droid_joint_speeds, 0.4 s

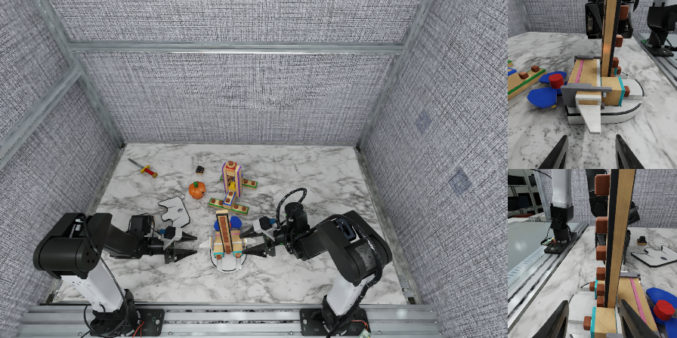R joints 24 98 24 52 -75 -20, 199 -36 108, -18 98 -10, 98 18 -3, 48. L joints 0 99 20 19 76 60, 220 139 46, 11 -97 -21, -99 -11 0, 44. Camera -128 -60 869, 64 -1 -77, 0 -100 1

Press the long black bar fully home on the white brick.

[0.00, 0.02, -0.01, 0.06, 0.01, 0.03, 0.48, 0.00, -0.02, -0.01, -0.01, -0.02, 0.00, 0.52]
